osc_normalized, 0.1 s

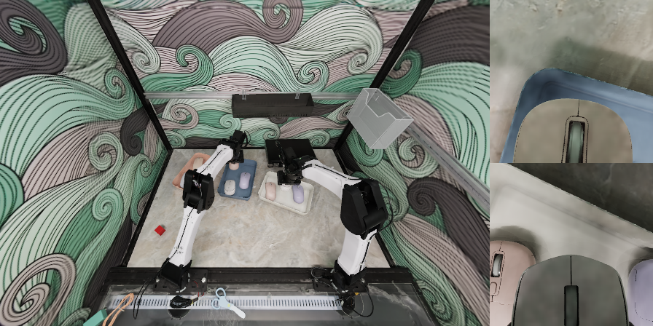R 408 -150 95, 31 1 -95, 1 -100 -1, 60. L 556 120 101, 48 5 -87, 10 -100 0, 61. Camera -60 56 796, 65 0 -76, 0 -100 0

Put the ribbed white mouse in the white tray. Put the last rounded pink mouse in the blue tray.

[0.005, 0.000, -0.002, -0.001, 0.000, -0.007, -0.10, 0.007, -0.001, -0.002, 0.000, 0.000, 0.000, -0.12]
